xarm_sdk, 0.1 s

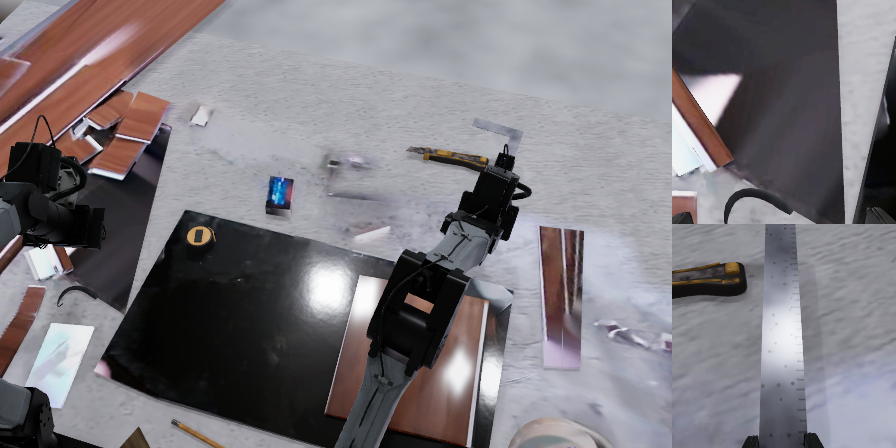R 647 -362 72, 80 -8 -60, -11 -99 -1, 22. L 327 312 139, 44 13 -89, 25 -97 -1, 82. Camera -194 -309 1035, 59 18 -79, 29 -96 0
right.set_servo_cartesian([647.1, -362.2, 72.3, -179.0, -53.2, -7.2])
right.set_gripper_position(206)
left.set_servo_cartesian([326.6, 312.1, 138.6, -179.1, -27.3, 14.0])
left.set_gripper_position(753)

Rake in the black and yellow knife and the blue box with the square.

right.set_servo_cartesian([652.4, -363.2, 55.5, -177.6, -45.6, -8.3])
right.set_gripper_position(0)
left.set_servo_cartesian([326.9, 312.2, 138.4, -179.0, -27.3, 14.0])
left.set_gripper_position(757)
